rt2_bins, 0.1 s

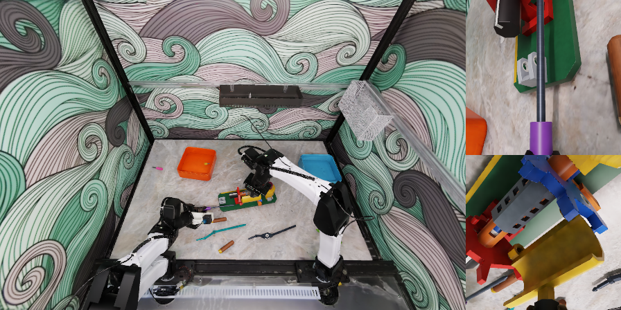R 273 -33 139, -4 17 -98, -54 -83 -13, 16. L 236 183 62, 60 -61 -52, -71 -12 -69, 13. Camera -135 54 887, 65 0 -76, 1 -100 1

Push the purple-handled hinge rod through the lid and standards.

0 128 128 128 128 128 128 255 128 127 128 128 128 128 255
